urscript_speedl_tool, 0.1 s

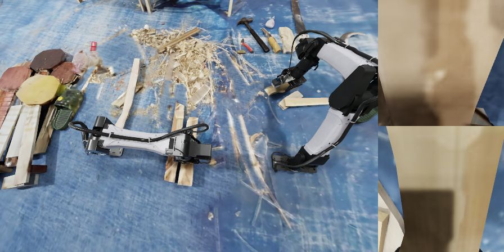R 509 651 454, -1 100 -4, -32 4 95, 52. L -32 646 66, 5 100 -5, 99 -6 -11, 63. Camera 716, -4 94 33, 100 4 0

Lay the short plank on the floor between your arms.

speedl(in_tool([0.003, -0.008, -0.009, 0.05, 0.03, 0.00]), a=5) # right
rq_move(224) # right
speedl(in_tool([-0.001, -0.002, 0.023, 0.00, 0.00, 0.00]), a=5) # left
rq_move(190) # left
